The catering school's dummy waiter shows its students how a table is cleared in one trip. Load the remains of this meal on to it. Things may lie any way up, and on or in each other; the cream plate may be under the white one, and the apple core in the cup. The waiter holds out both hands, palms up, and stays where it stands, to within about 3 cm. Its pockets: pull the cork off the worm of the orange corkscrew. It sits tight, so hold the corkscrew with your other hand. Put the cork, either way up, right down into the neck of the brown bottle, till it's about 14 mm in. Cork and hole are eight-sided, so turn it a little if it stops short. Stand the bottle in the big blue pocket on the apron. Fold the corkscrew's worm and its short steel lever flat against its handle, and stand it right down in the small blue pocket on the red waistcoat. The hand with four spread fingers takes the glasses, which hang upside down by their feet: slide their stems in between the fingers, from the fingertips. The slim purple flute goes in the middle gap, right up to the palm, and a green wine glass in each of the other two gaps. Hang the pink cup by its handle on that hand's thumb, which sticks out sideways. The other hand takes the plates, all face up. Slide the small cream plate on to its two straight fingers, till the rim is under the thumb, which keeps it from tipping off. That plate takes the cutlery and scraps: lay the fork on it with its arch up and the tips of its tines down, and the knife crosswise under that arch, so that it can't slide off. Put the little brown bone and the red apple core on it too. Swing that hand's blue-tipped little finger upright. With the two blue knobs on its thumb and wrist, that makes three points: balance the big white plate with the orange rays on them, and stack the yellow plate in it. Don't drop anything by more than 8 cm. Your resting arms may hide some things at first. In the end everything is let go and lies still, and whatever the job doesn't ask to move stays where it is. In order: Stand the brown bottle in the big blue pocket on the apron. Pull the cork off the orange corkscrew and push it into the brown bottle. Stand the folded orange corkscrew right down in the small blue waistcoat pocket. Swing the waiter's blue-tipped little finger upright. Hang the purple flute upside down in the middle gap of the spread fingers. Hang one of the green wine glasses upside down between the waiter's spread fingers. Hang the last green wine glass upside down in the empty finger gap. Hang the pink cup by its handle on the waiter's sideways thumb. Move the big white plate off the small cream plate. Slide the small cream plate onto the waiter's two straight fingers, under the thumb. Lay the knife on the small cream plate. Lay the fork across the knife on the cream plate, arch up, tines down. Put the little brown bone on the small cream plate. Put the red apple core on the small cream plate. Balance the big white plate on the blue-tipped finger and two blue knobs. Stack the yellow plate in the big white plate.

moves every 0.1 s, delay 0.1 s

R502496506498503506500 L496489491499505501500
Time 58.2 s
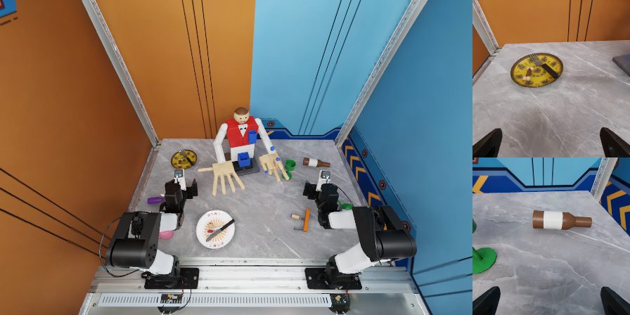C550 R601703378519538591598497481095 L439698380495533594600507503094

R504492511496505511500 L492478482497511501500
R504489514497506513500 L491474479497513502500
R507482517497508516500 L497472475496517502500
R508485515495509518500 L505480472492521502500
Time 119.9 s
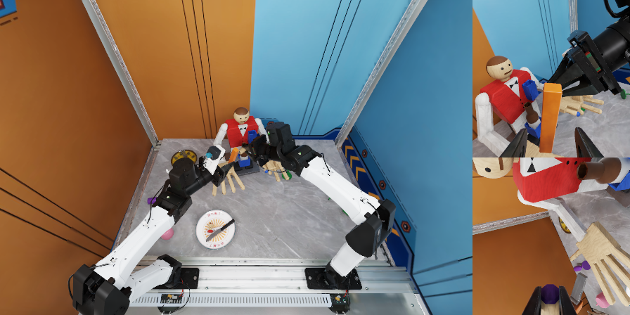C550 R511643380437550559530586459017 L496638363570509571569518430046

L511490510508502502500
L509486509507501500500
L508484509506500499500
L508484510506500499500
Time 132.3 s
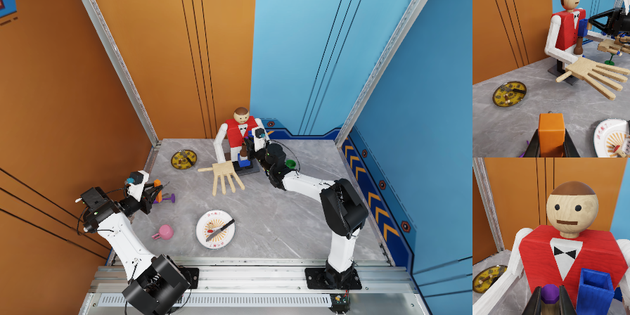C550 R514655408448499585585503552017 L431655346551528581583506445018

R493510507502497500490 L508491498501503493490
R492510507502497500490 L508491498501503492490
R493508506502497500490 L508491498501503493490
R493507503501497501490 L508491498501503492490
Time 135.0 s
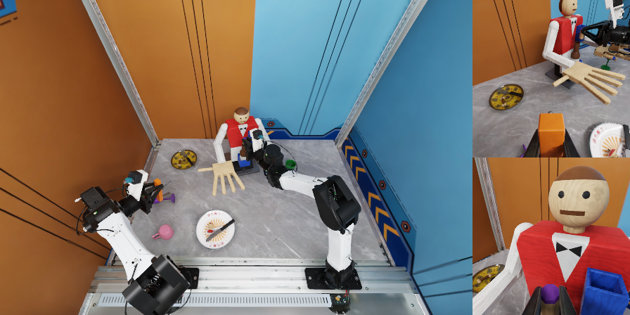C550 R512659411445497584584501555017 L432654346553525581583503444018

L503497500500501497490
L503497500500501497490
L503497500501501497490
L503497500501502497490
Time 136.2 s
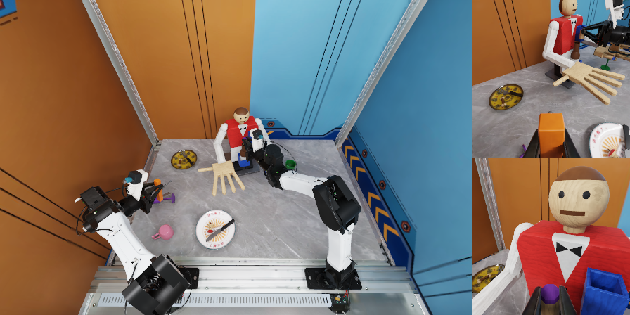C550 R512659411445496583584501555017 L432654346553525581583502444018

R500509510 L503497500500502497490
R500505510 L503497500500502497490
R501498510 L503497500500502497490
R500496511 L503497500501502497490
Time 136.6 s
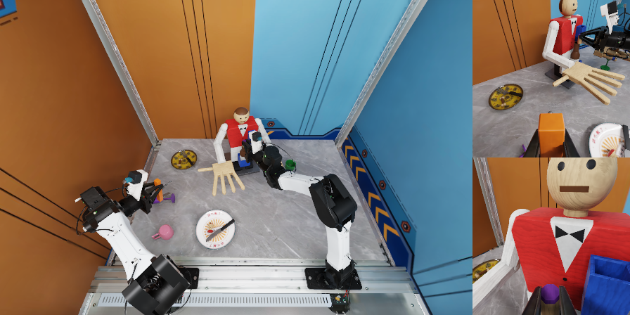C550 R512664412445499583583501555017 L432654346553525581583502444018

R500497512 L503497500501502497490
R500498512 L503497500501502497490
R501498509 L502497500
R501498507 L502497500
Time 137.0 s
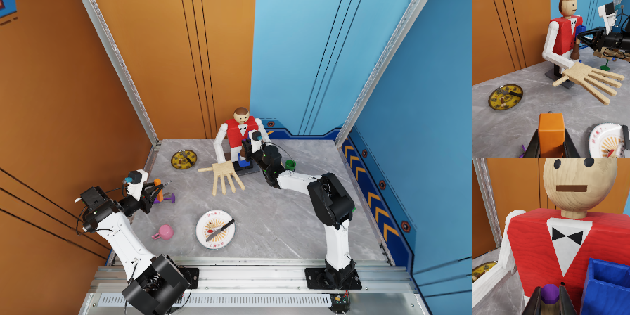C550 R512664414445498583583501555017 L432654346554525581583502444018

R501498506 L502498500
R501498506 L502498500
R501498506 L502498500
R501498506 L502498500
R501498506 L502498500
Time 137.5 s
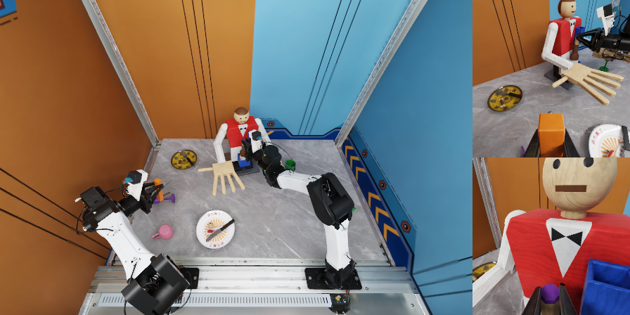C550 R512664415445497583583501555017 L433654346554524580583502444018

R501498505 L502498500
R500498502 L502498500
L502498500
L502498500
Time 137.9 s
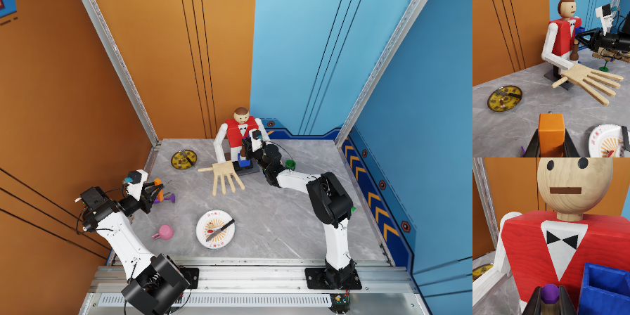C550 R512664416445497584584501555017 L433653346554524580583502444018

L501499500
hold
hold
hold
hold
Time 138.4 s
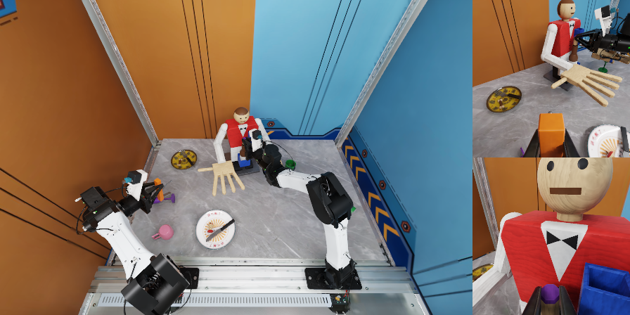C550 R512664416445497584584501555017 L433653346555523580582501443018

hold
hold
hold
hold
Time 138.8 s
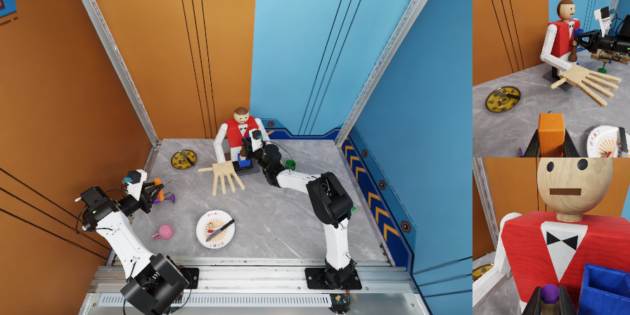C550 R512664416445497584584501555017 L433653346555523580582500443018

hold
R500503500
R500506501
R500507501
R500510500
R500510500
R501509500
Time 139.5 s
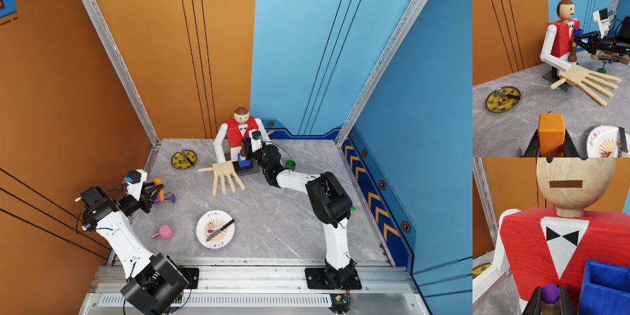C550 R512665416445497584584501555017 L433653346555523580582500443018

R501511500
R501514500
R501514499
R501512499
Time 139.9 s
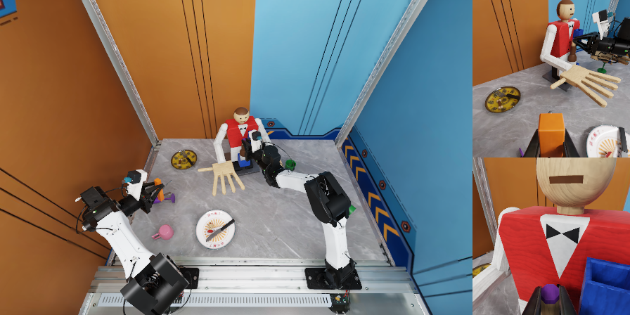C550 R512666417445496584584501555017 L433653346555523580582500443018

R502509498
R502508498
R502508498
R502508498
R502508498
R502508498
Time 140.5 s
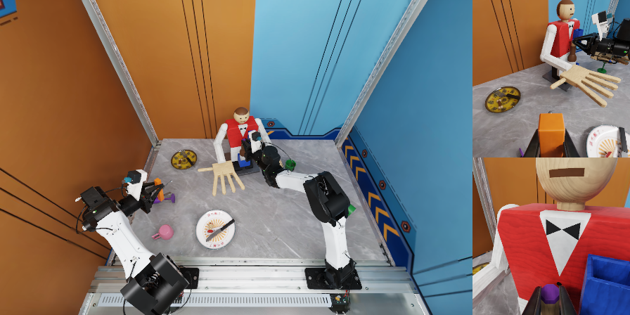C550 R512667417445496584584501555017 L433653346555523580582500443018

R502508498
R501507499
R501505500
R501505500
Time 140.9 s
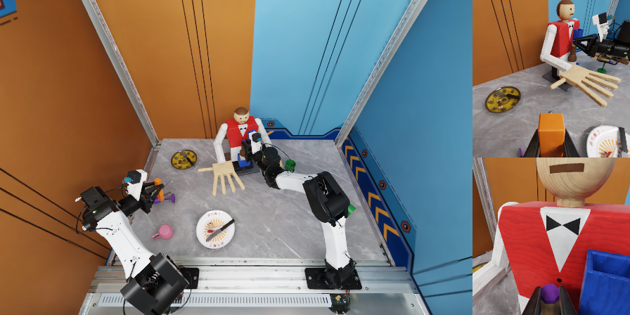C550 R512668416445496584584501555017 L433653346555523580582500443018

R501505500
R501504500
R501505500
R501504500
R501505500
R501505500
R501504500
R501505500
R501505500
R501505500
R501505500
R501505500
R501504500
R501504500
R501506500
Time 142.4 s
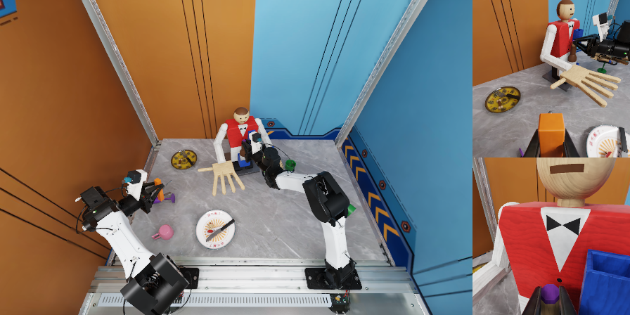C550 R512668416445495583583501555017 L433653346555523580582500443018

R501507500
R500508500
R500510501
R500510501
R500510501
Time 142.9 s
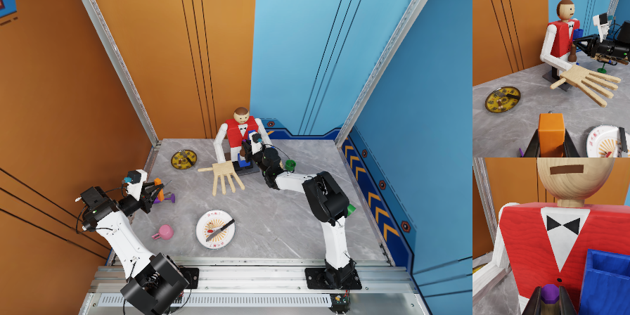C550 R512668416445494583583501555017 L433653346555523580582500443018

R500510501497500498490
R500510500497500498490
R500510500497500498490
R501510501497500498490
R500510501497500498490
R501510500497501498490
R501510501497501498490
R501510500497500498490
R500510500497500498490
R500510500497500498490
R500510501497500498490
R500510501497500498490
R500510501497500498490
R500510501497501498490
R501510501497501498490
R500510501497500498490
R500510500497500498490
R500510500497500498490
R500510501497500498490
R500510500497500498490
R500510501497500498490
R500510501497500498490
R500510501497500498490
R501511501497501498490
R501512501497501498490
R500513501497500498490
R500515500497500498490
R500515500497500498490
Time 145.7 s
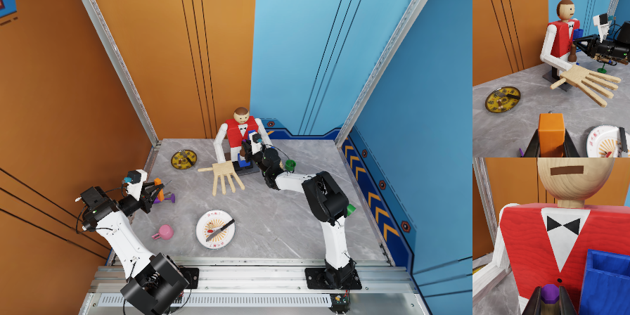C550 R512668416445493583583501555017 L433653346555523580582500443018

R500514500497500498490
R500515500496500498490
R500515500496500497490
R500515501496500497490
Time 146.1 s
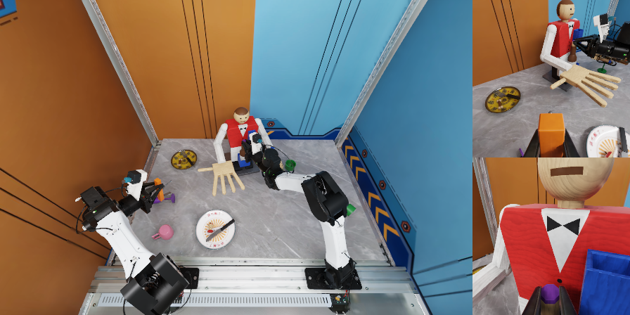C550 R512667416445493583583501555017 L433653346555523580582500443018

R500515501496500497490
R500515501496501497490
R501515501496501497490
R500515501496500497490
R500515500496500497490
R500515500496500497490
R500515500496500497490
R500515500496500497490
R500515501496500497490
R500515501496500497490
R500515501496501497490
R500515501496501497490
R501515501496500497490
R500515500496500497490
R500515500496500497490
R500515500496500497490
R500515500496500497490
R500515501496500497490
R500515501496501497490
R500515501496501497490
R500507500498500499490
R499500500500499500490
R499500500500499500514
R499501500500500500508
R500501501500500500506
R500497500
R500494499
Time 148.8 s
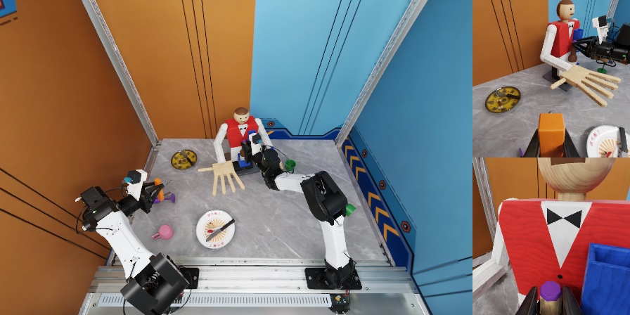C550 R512669416445494583583501555025 L433653346555523580582500443018

R500494500
R500495500
R504493494
R507491488
R511485483
R513478480
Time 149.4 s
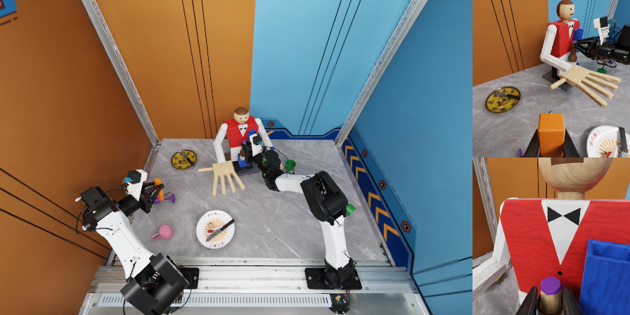C550 R513670415445493583583501555025 L433653346555523580582500443018

R514466479
R514452479503500501500
R511448484505500503500
R508453490506500504500
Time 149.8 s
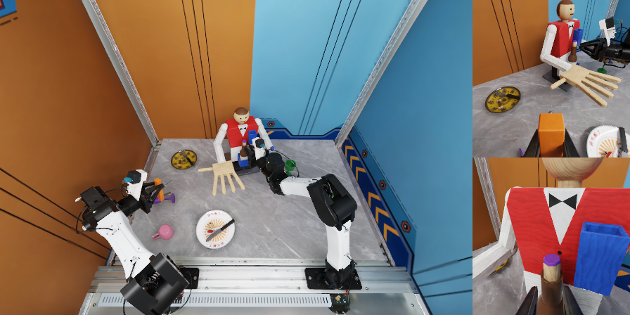C550 R516670409445499583583501555025 L433653346555523580582500443018

R505466495505500503500
R503478496504500502500
R503478496504500502500
R503476496504500503500
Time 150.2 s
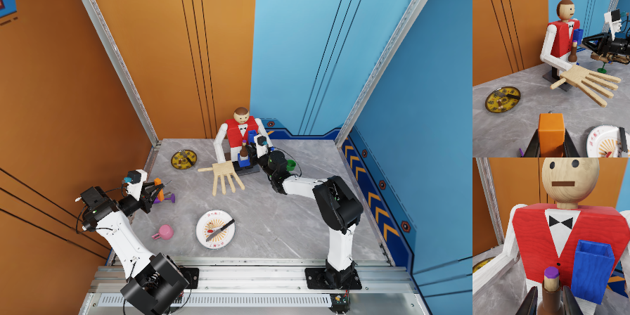C550 R517665408445498583583501555025 L433653346555523580582500443018

R503476497505500503500
R503475497505500503500
R503475497505500503500
R503475497505501503500
R503475497505501503500
R503475497505500503500
R503475496505500503500
R503475496505500503500
R503475497505500503500
R503475497505500503500
R503475497505501503500
R503475497505501503500
R503475497505500503500
R503475496505500503500
R503475496505500503500
R503475497505500503500
R503474497505500503500
R503474497505501503500
R503474497505501503500
R514465493505501500500 L503509504497503503490
R525456489504501497500 L505517508495506505490
R535447486504501495500 L506525511493509508490
R540439483506501494500 L503529511492509510490
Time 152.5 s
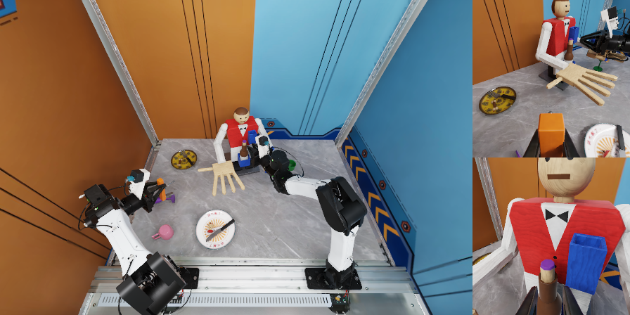C550 R521665407445502583583501555025 L435655347560525576579499439018

R539445479506500493500 L503529510493510511490
R537458477503499491500 L503529509493510512490
R536470475501498490500 L504530507493511512490
R537474474500498489500 L505531506493511511490
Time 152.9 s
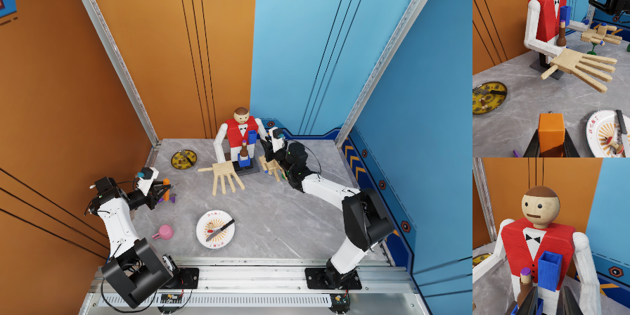C550 R534651403447503585585494553025 L437663351566535567571501430018

R538476472500498489500 L505532505493511511490
R537477470500498490500 L505533504493512511490
R537479468500498490500 L505533503494512511490
R536483467499498490500 L505533502494513510490
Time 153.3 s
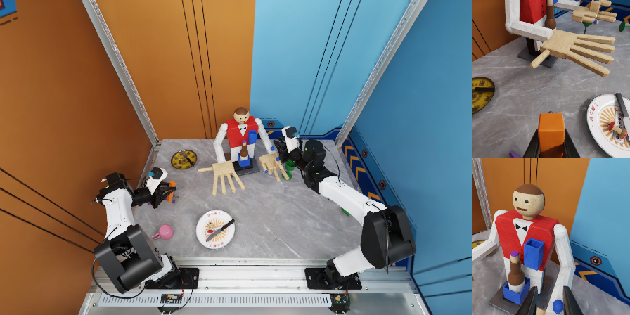C550 R547647397448511585584488553025 L439672354570544556561502421018

R523486475500497492500 L503524499495509508490
R522489473499497493500 L502524499495510507490
R524492470499496493500 L502526498495511507490
R532491465498497492500 L503532499494513507490
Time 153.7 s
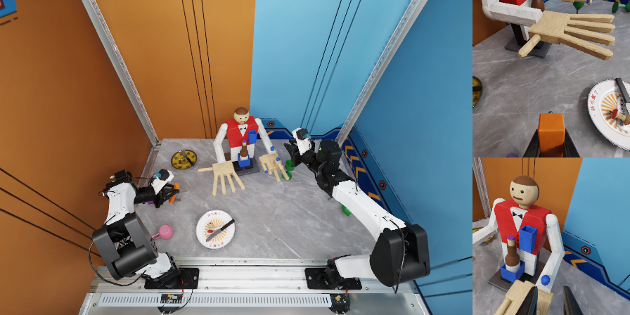C550 R557647391449519584583485554025 L440679356573550547552503415018

R523486472501497494500 L503526496494510506490
R519487469501496494500 L501526494496506505490
R519493467499495494500 L500526494498503504490
R525496462497496494500 L500533494497502502490
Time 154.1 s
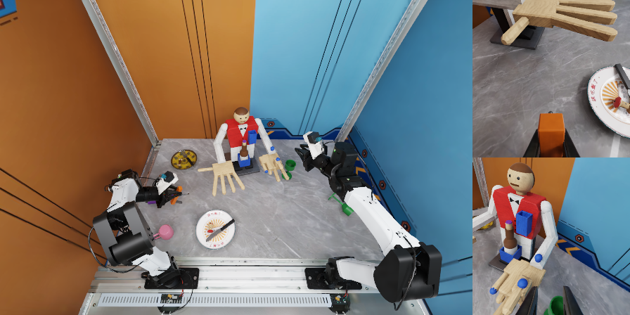C550 R566646384450525583582482555025 L441686357574555539544503410018

R519492469500497495500 L501531493496502501490
R516494466499495496500 L500522494496501501490
R516498464498494496500 L500512495497501502490
R522500458496494496500 L501509494497501501490
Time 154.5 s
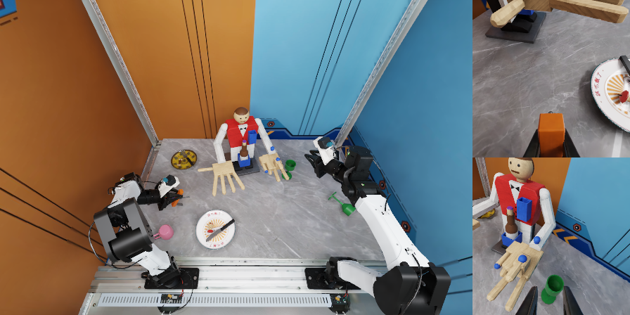C550 R575647376451531582581482555025 L441692357574555538544504410018

R514497466498495497500 L502509493496501501490
R509496463498494498500 L502509492496501500490
R510496461498493500500 L502509492496501500490
R516495455497493501500 L502508492496501500490
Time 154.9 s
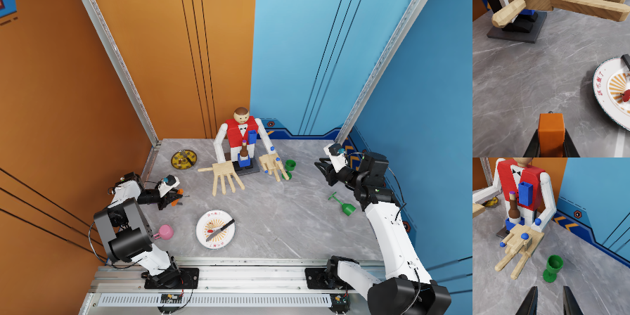C550 R583650368451537579581485557025 L440692357574555539543505410018

R509492464500494500500 L502508492495500500490
R506488464501493504500 L502508492495500500490
R507483464503493506500 L502509492495500500490
R514480463504494508500 L502509492495500500490
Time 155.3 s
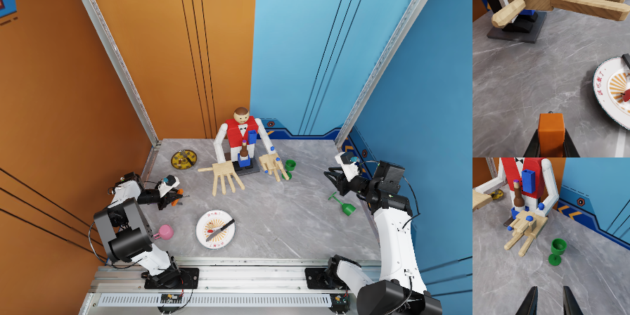C550 R591652358450540577581492557025 L440692358574555539543505410018

R506479468505493506500 L502508491495500500490
R498484474507493507500 L503508491495500500490
R496491480507494507500 L503509491495500500490
R497495483508496506500 L503509491495500500490
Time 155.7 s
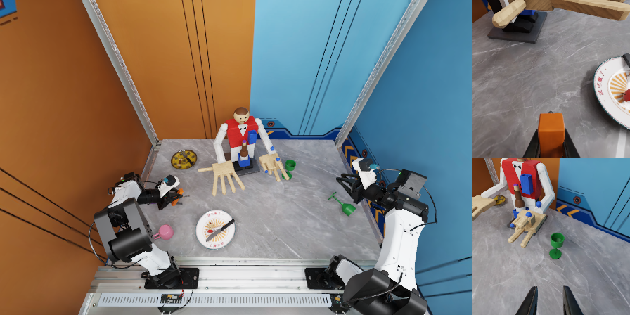C550 R598651351448536578583498556025 L440692358574555539543506410018

R498498485507497505500 L503508491495500500490
R496497487506497504500 L503508491495500500490
R495494489507497503500 L503508491494500499490
R495494490506497503500 L503508491494500499490
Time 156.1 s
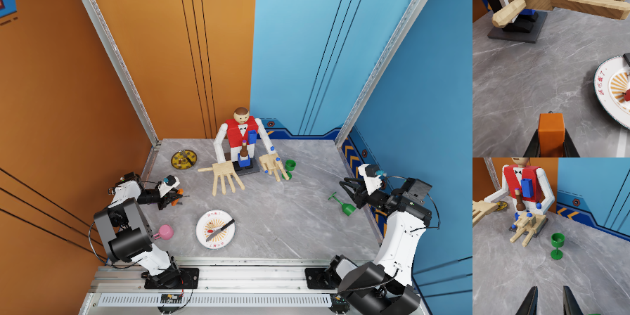C550 R600653349447531579583501555025 L440692358574555539543506410018

R496496491506498504500 L503508491494500499490
R497495491506498504500 L503508491494500499490
R496495492505498503500 L503508491494500499490
R494492494505497501500 L503507491495500499490
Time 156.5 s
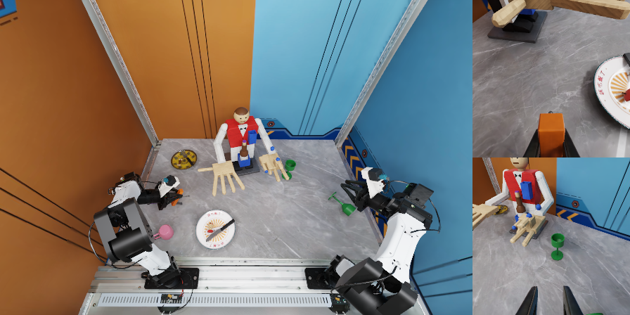C550 R602654347447528580584503554025 L440693358574556539543506410018

R492491494504497500500 L502506492495500499490
R492491494504497500500 L501504495497500500490
R492491495504497500500 L501502497
R492490495504498500500 L500502498
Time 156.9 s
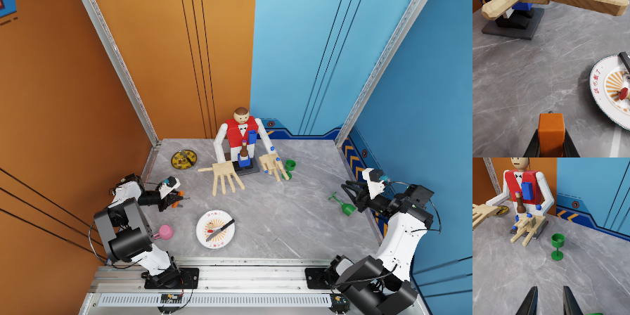C550 R602655347446527580584503555025 L441694356574557537543503410018

R493490495504498500500 L500501498
R493490495504498500500 L501501498
R493490495504498500500 L501501498
R492490495504498500500 L501501498
R492490495504498500500 L501501498
R493491496504498500500 L501501498
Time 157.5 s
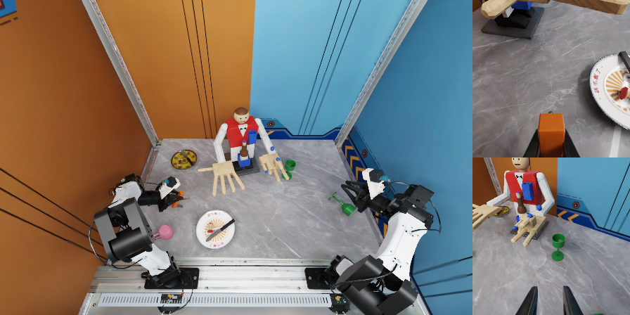C550 R602655347446526580583503555025 L441694356574557537543503410018

R494492496503498500500 L501501498
R494493496503498500500
R495493497503499500500
R495493497
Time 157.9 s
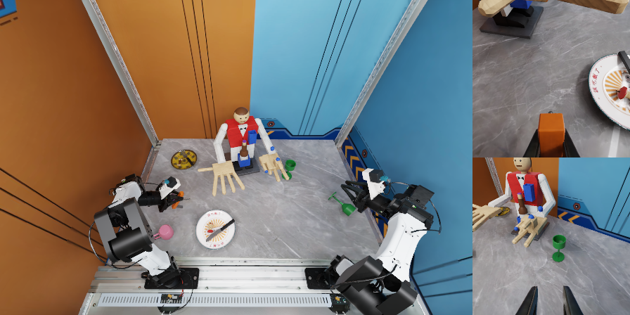C550 R601654346446526580583503556025 L441694355574557536543502410018

R495493497
R495493497
R495493497
R495494497
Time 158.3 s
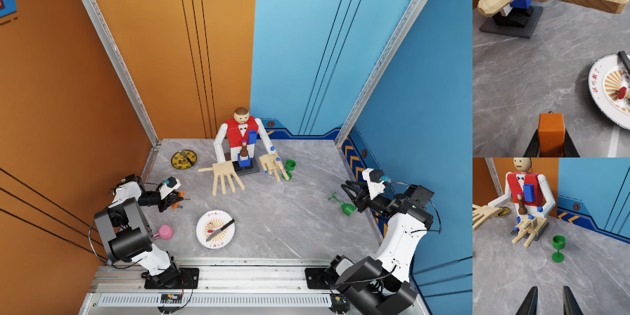C550 R601654347446526580583502556025 L441694355574557536543502410018

R495494497
R495494497
R495493497
R495493497
R495493497
R495493497
R495493497 L500503500
R496494497 L500506500
R497496498 L500507500
R498499499 L499508502
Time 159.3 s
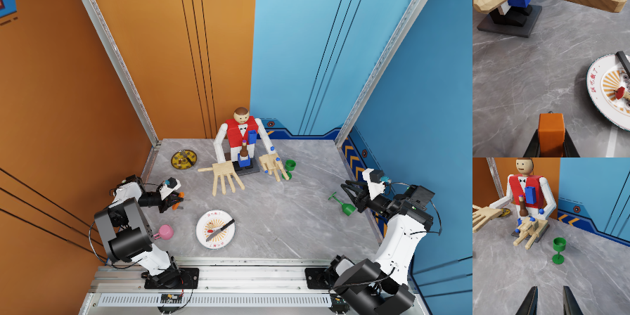C550 R600653346445524580583501556025 L441695354574557536543500410018

L499509503
L499509504502501501490
L498510503
L496511503
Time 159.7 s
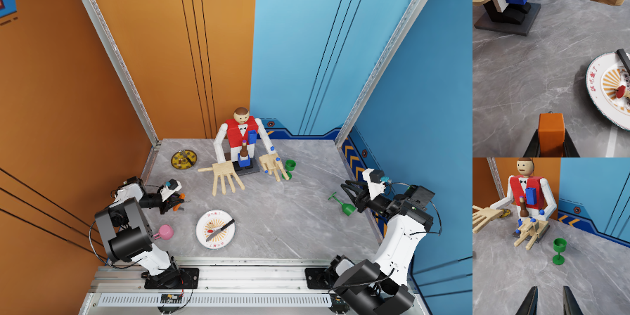C550 R600652346445524580583501556025 L442697354574557535543500410018

L496510502
L494509502
L492509502
L492509501
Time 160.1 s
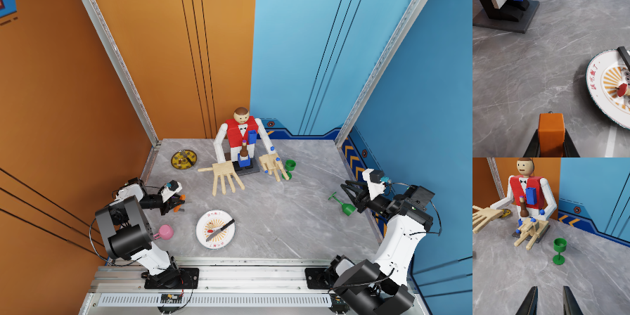C550 R600652346445524580583501556025 L442699354575557535542500409018

L491510500
L490510500
L491510501
L492511501
